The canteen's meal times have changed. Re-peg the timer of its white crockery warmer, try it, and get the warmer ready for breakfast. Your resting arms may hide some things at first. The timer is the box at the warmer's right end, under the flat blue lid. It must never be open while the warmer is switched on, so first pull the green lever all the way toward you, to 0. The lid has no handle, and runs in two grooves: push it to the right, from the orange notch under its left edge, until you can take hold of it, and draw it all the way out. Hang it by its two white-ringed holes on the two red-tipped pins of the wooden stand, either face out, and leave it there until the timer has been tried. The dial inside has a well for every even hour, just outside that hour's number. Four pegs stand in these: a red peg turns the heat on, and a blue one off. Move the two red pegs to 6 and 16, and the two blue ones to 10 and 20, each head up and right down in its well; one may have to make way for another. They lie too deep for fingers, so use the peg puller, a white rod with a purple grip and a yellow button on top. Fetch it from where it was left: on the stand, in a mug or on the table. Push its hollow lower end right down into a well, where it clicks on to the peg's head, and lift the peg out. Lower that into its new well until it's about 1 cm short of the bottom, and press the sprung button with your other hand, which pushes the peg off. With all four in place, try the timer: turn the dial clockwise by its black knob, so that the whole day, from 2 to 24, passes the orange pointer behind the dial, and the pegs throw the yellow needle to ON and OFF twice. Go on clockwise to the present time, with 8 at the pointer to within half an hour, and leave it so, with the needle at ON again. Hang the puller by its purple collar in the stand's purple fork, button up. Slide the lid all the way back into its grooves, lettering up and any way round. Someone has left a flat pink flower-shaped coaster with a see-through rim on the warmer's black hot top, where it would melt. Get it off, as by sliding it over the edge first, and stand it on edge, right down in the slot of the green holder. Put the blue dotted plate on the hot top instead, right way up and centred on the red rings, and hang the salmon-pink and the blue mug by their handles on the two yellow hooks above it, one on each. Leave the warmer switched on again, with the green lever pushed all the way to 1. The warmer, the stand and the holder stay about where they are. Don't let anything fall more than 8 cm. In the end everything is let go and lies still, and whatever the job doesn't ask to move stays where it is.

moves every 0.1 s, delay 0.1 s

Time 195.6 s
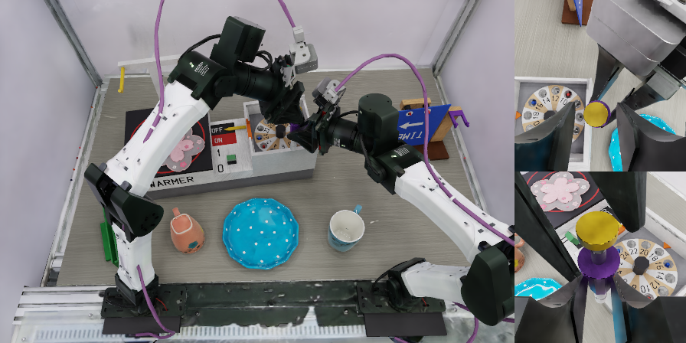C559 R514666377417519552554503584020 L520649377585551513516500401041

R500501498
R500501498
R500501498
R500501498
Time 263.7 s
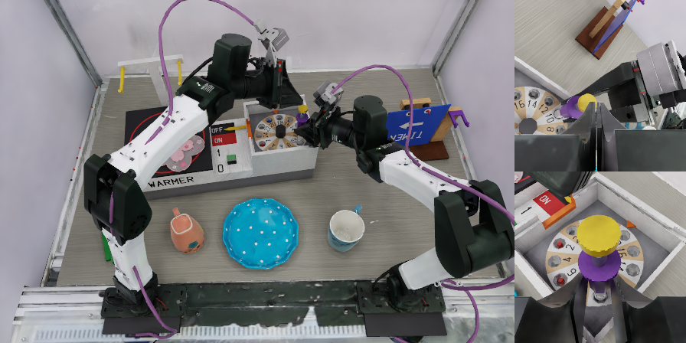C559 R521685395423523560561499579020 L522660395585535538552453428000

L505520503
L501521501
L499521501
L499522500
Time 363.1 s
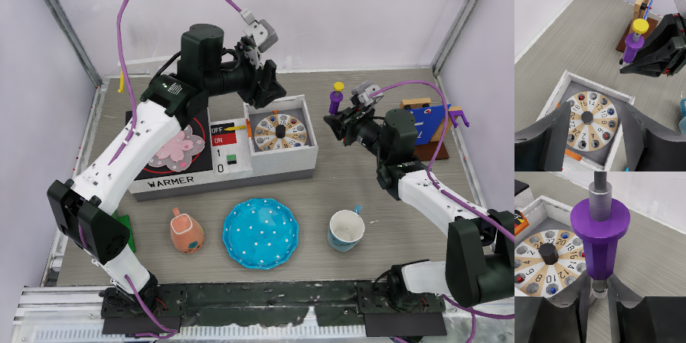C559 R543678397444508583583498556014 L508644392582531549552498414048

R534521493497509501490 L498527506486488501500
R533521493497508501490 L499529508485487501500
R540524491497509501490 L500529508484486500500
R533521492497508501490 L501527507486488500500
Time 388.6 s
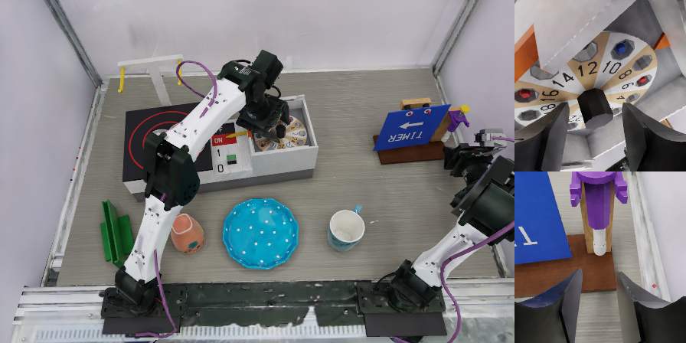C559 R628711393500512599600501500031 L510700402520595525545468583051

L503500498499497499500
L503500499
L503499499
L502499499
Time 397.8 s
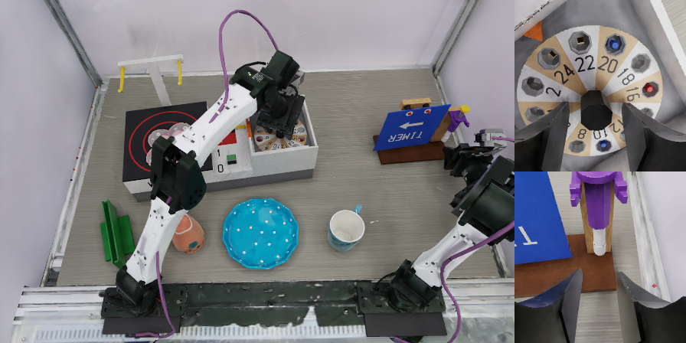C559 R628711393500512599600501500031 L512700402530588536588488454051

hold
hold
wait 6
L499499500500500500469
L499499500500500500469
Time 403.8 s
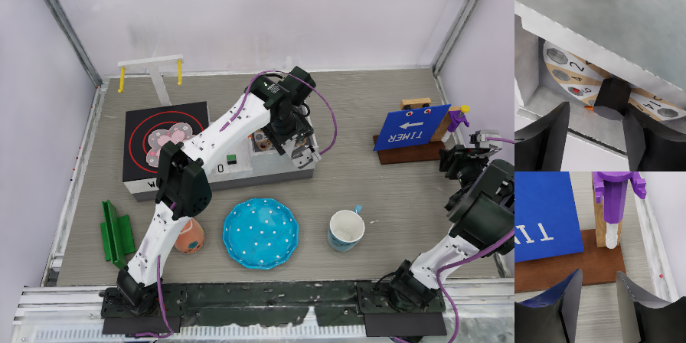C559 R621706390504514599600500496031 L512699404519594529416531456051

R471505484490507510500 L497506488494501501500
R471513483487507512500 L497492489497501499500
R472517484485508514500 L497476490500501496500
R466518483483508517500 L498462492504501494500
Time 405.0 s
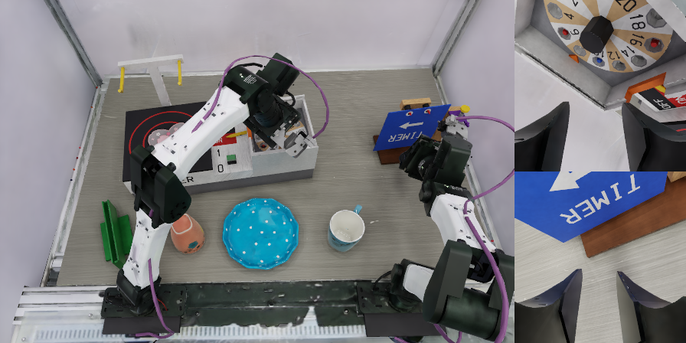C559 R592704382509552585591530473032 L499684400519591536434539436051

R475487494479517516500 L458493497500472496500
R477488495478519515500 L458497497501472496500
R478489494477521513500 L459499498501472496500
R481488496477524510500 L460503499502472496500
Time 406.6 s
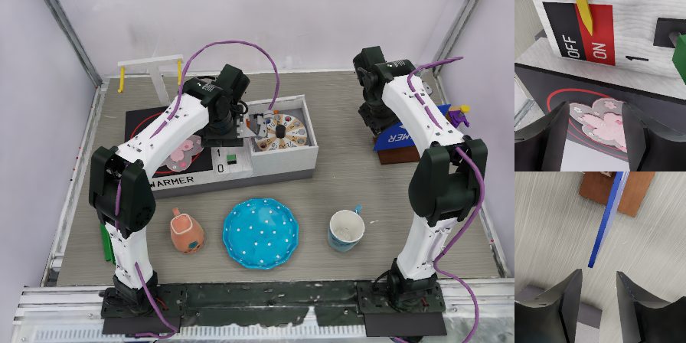C559 R572696399545585527539509409032 L465694396498593538501538407051

R511496495496512486500 L499495502
R510495499497511486500 L500498501
R507497498497508488500
R507498496497507489500 L500502499
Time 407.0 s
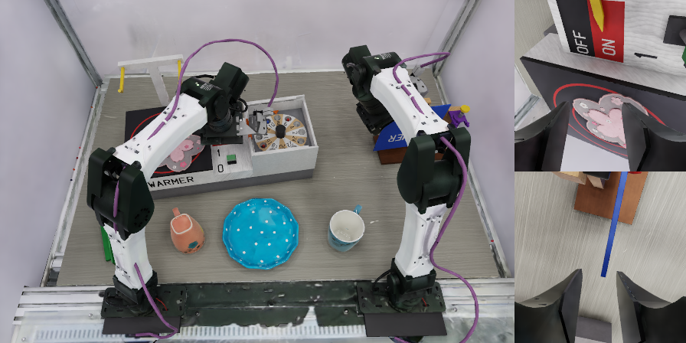C559 R573697401553582522530505405032 L465692397498591541502541409051

R507497495497506489500 L500502499
R507495498498506489500 L500502499
R507496499498505488500
R506496497497504489500
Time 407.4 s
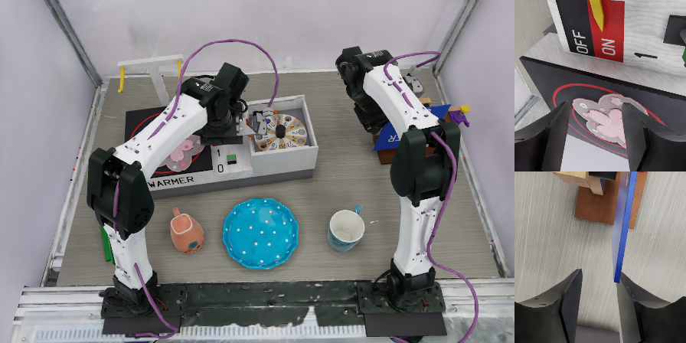C559 R573698403558579518525504403032 L465693397498591540502541409051

R506494494497502491500
R506492492497501492500
R506491491498501493500
R505491492498500494500
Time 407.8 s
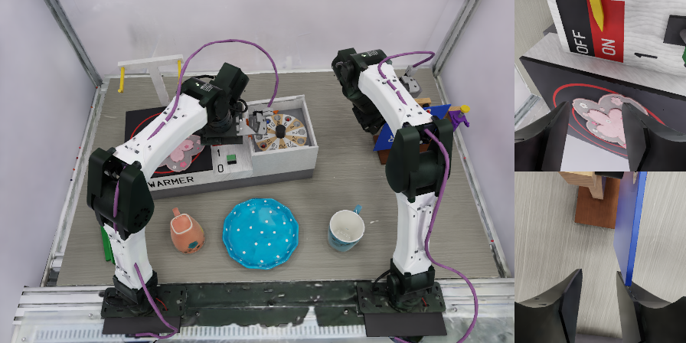C559 R574699403561577516523502403032 L465693397498591541502541409051

R505491492498500494500
R504492493498500495500
R503493495498500496500
R502496496
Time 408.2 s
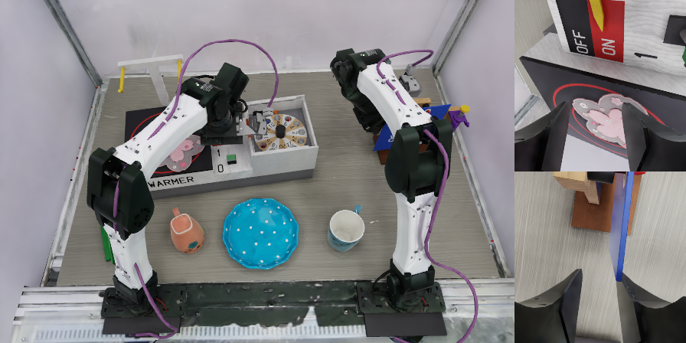C559 R574697402564575516523500403032 L465693397498591541502541409051

R502499497
R501503498
R500504500
R499504500
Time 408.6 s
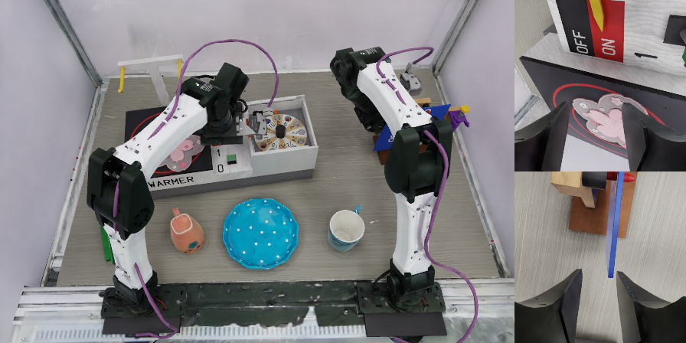C559 R575697401566574515523499403032 L465693397498591541502541409051

R499503500
R499503500
R499502500
R499502500
R499502500
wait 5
R505505500500502501500 L500501500500500500460
R510508500501504501500 L500501500500500500460
R511509500501504501500 L500500500500500500460
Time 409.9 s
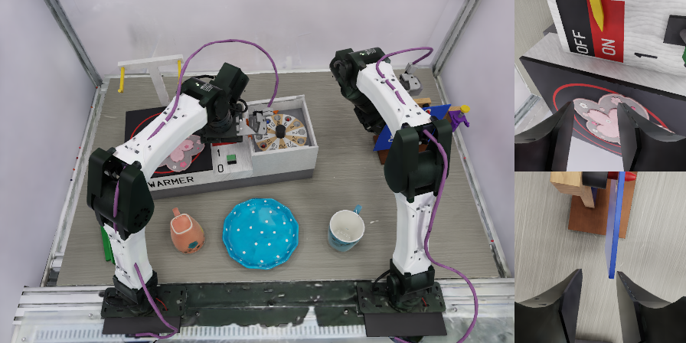C559 R575697401566574514523498403032 L465693397498591540502541409013

R512508500501505501500 L500500500500500500486
R514505501502505502500 L500500500500500500493
R514504501502505502500
R512504500502504502500
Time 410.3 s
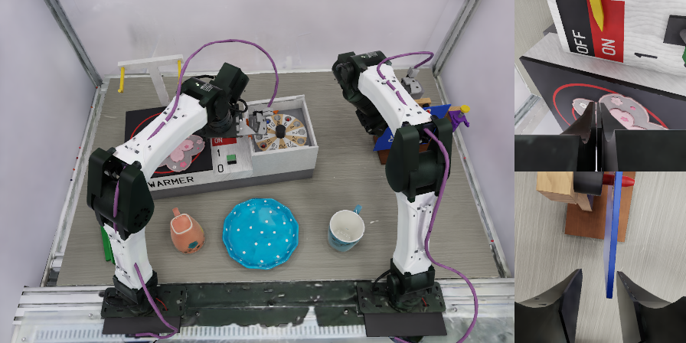C559 R578700401566574512520498402032 L465693397498591540502541409000

R511502500502504502500
R510501500502504502500
R511501500503504502500
R510500500502503502500
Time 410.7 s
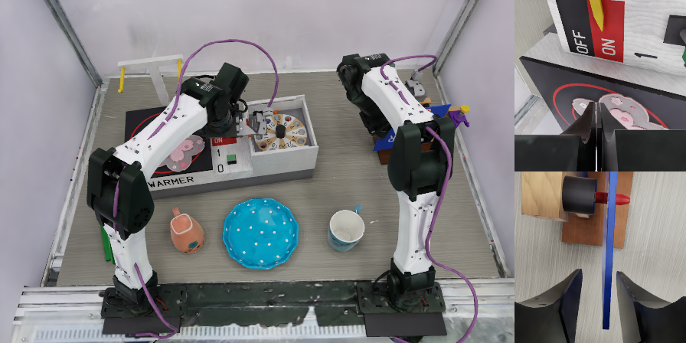C559 R580702401566574511518499402032 L465693397498591540502541409000

R507499499502502502500
R504495501503502502500
R503495500502501502500
R503495499
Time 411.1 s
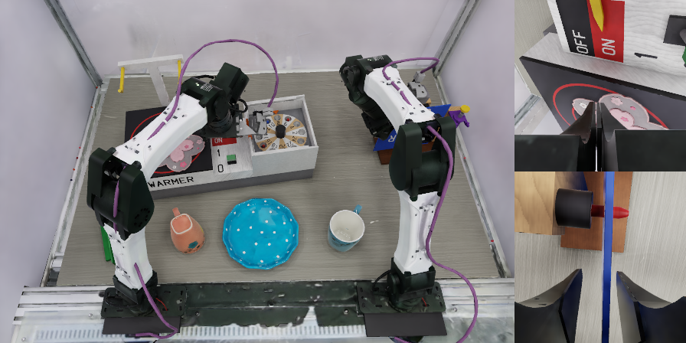C559 R581703401566574510517499401032 L465693397498591540502541409000

R503495499
R503495499
R502494499
R501494499
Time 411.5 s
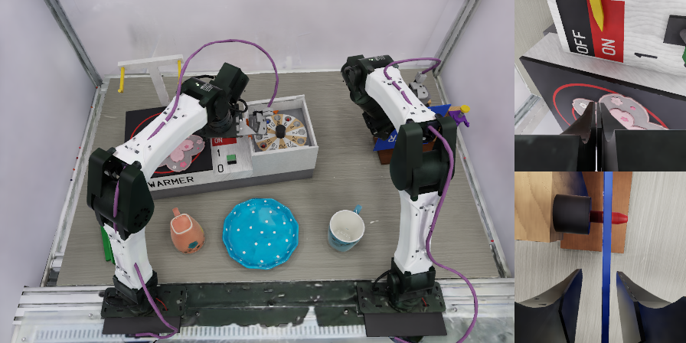C559 R582704401566575509515499401032 L465693397498591540502541409000

R500494499
R499494500
R500497500
hold
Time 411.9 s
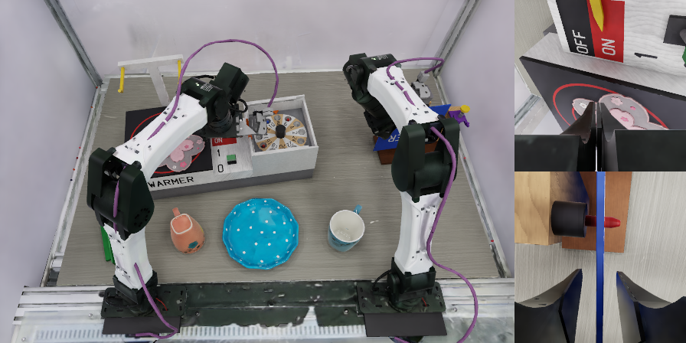C559 R582702401565575511515501401032 L465693397498591540502541409000

hold
hold
R500501500500500499468
R500501500500500499468
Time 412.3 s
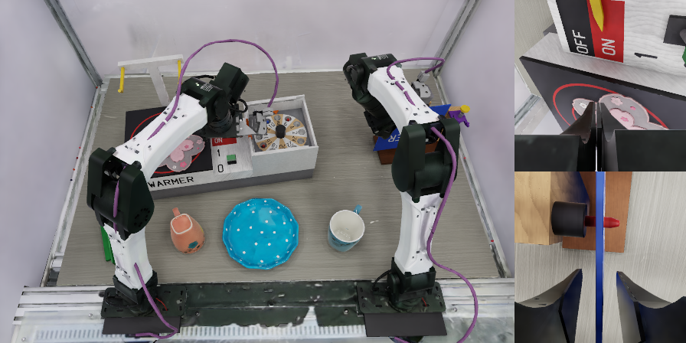C559 R582702401565575511515501401021 L464693397498591540502541409000

R500501500500500500480
hold
hold
hold
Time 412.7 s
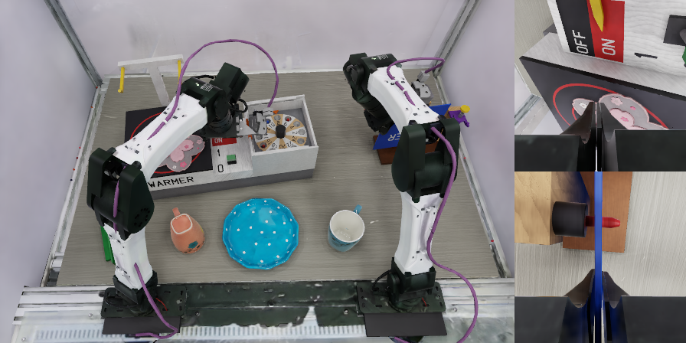C559 R582702401565575511515501401003 L464693397498591540502541409000

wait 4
R500499495
R501498490
R501498484
R501497482
R500497484
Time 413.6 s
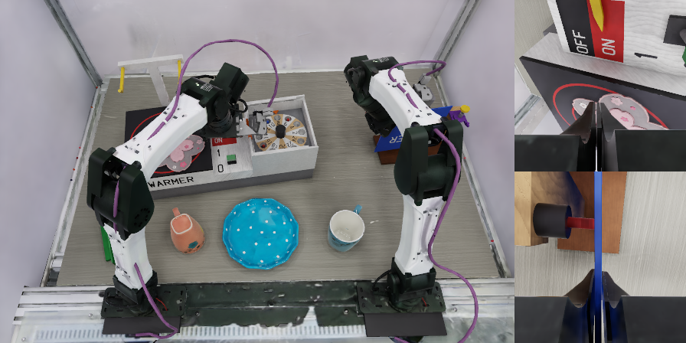C559 R583702397566575510515499401003 L464693397498591540502541409000

R500495489
R500493492
R500492494503501500498
R500492494503501500498
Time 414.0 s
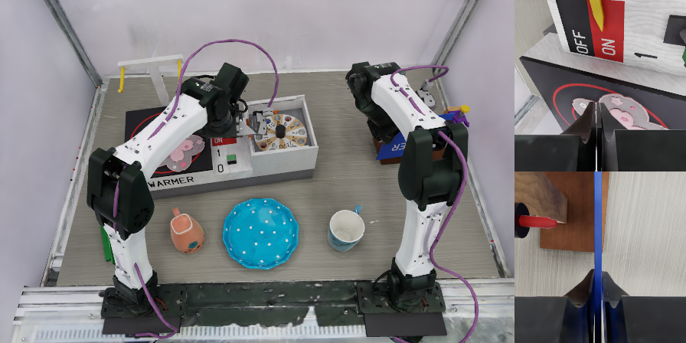C559 R583702393565575508515498401003 L464693397498591540502541409000

R500492494503501500498
R500493495503501500498
R499493499504501500498
R499494502504501500498
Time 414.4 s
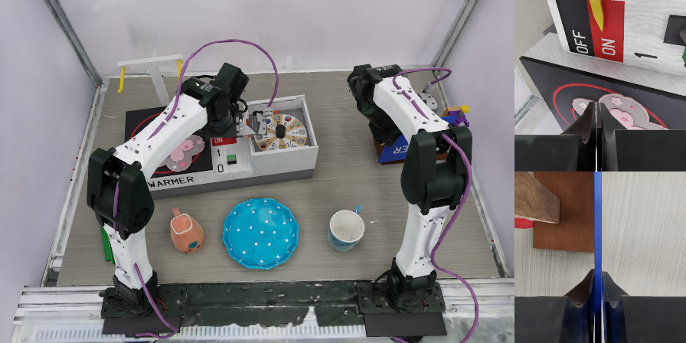C559 R584701390565575508515497401003 L464693397498591540502541409000

R498495503504501500498
R498495503503501500498
R499495502503501500498
R499495502
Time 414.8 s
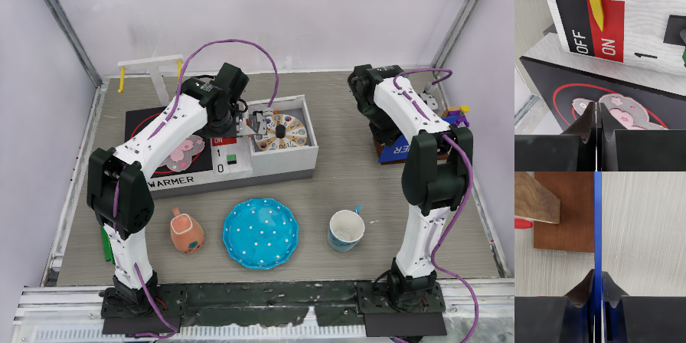C559 R584702390565575508515498401003 L464693397498591540502541409000

R499495502
R499496502
R499497502
R499498502
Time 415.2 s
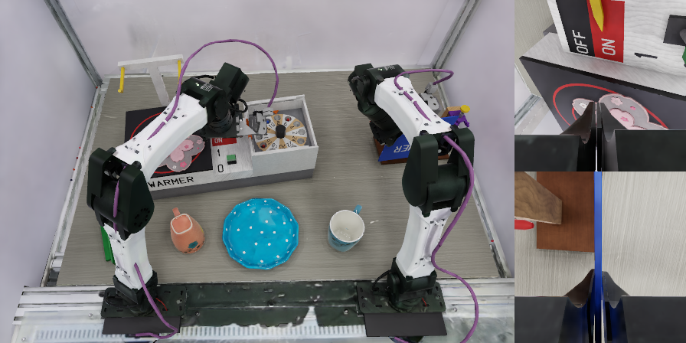C559 R583701391565575509514500401003 L464693397498591540502541409000

R499498502
R500498502
R500498502
R501498502
R501498501
R501498501
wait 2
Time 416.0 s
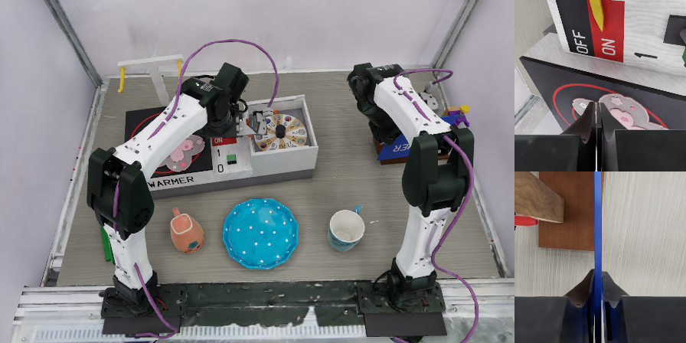C559 R583700391565575510514501401003 L464693397498591540502541409000

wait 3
R502499484
R503497470
R504497468
R502488464499495502498
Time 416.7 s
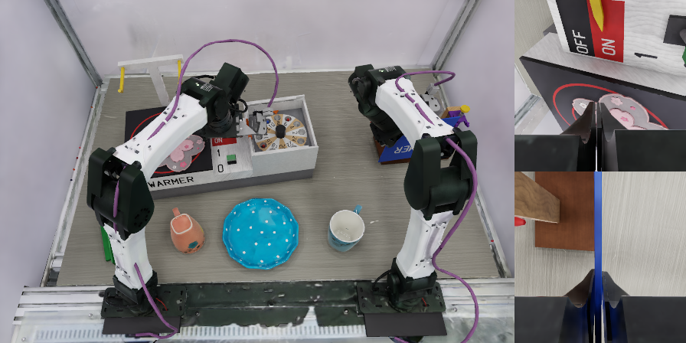C559 R584698386565575510515501401003 L464693397498591540502541409000

R500483465497490504498
R498480461494482506498
R495476462492477508498
R494477462491472509498
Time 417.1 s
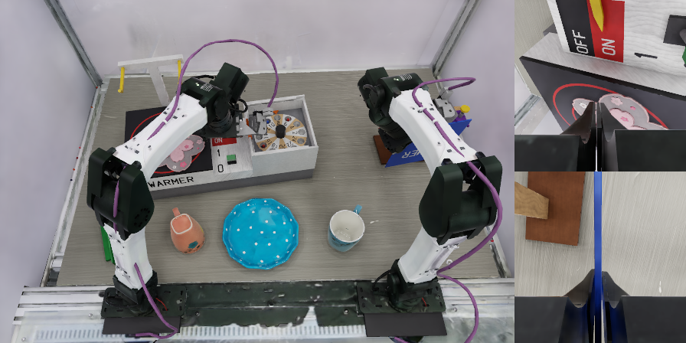C559 R584688377561577520525505403003 L464693397498591540502541409000

R495482462490470509498
R495490461489468507498
R495494462490468506498
R494498466492467504498
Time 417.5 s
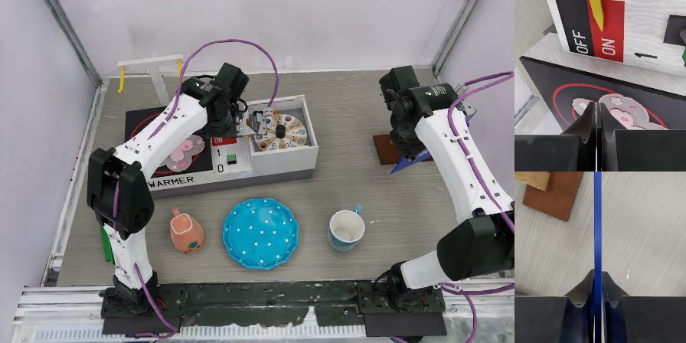C559 R584678365550580533549505413003 L464693397498591540502541409000

R493500469494466504498
R493504474496466503498
R492505480499466502498
R490508489502466501498
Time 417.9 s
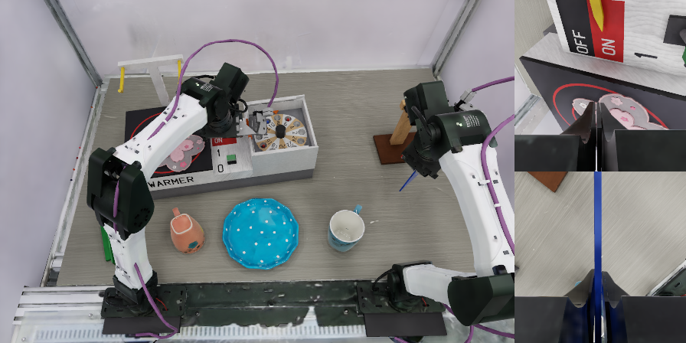C559 R584674353538582543571504430003 L464693397498591540502541409000

R488510496504466500498
R487511504506466499498
R486511510508467498498
R486511518510467497498
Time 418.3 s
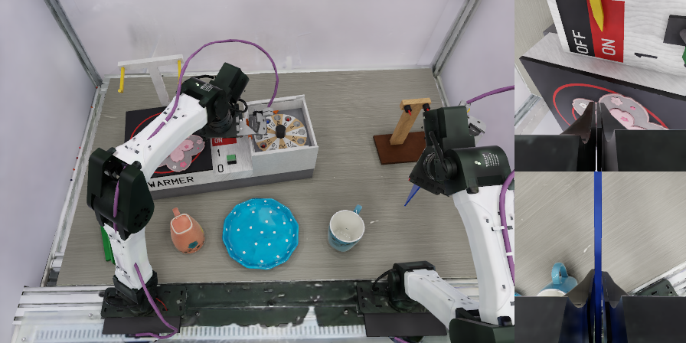C559 R584675346526579555588504452003 L464693397498591540502541409000

R486511523512467496498
R486510530514467495498
R485508535516467494498
R484505541517468493498
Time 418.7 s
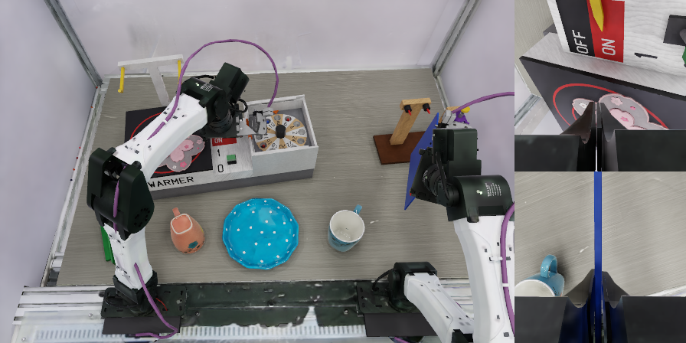C559 R582679347516573567597502475003 L464693397498591540502541409000

R484503546518468492498
R485500549519468491498
R486498551521469491498
R486495552522469490498
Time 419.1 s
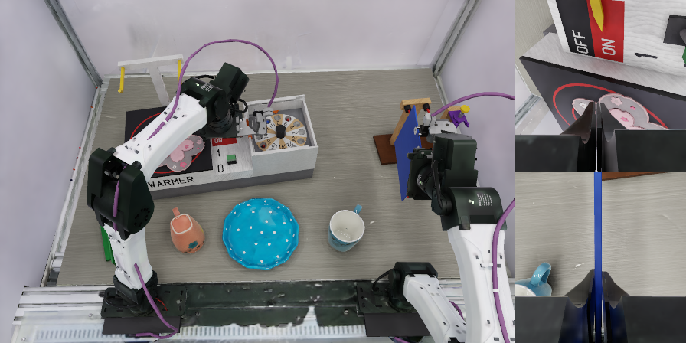C559 R581682354505566575600494499003 L464693397498591540502541409000

R485493553523469489498
R485490553524469488498
R485489554524469488498
R486489554524470487498
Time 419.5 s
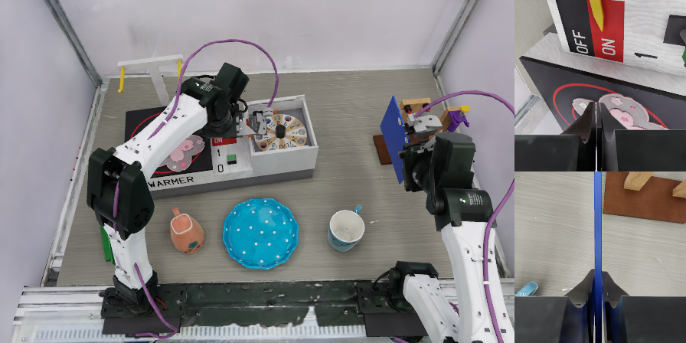C559 R580683364494555583596481520003 L464693397498591540502541409000

R486489553524470487498
R486488551525470486498
R486485549526471486498
R486484546526471485498
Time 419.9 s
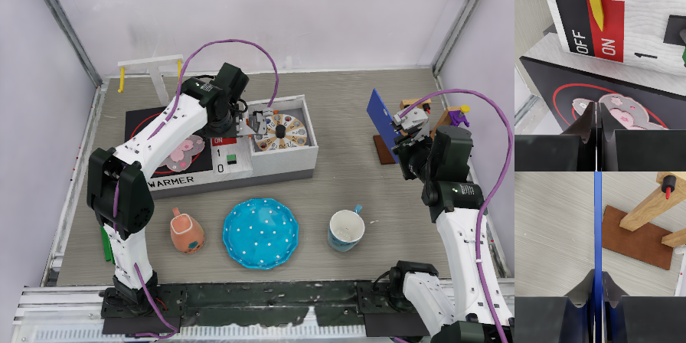C559 R579683375482546587587466536003 L464693397498591540502541409000

R485483544527471484498
R485484542527472484498
R485483539528472484498
R485482537528472483498
